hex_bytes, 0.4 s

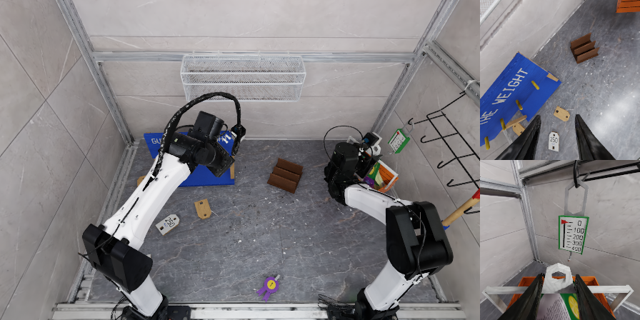R 447 632 565, 86 3 51, 51 1 -86, 43. L -47 599 503, 28 79 54, 68 23 -69, 46. Camera 891, 1 77 64, 100 -1 0

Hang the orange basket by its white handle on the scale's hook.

79482B861800800800FFF800800800800800800817
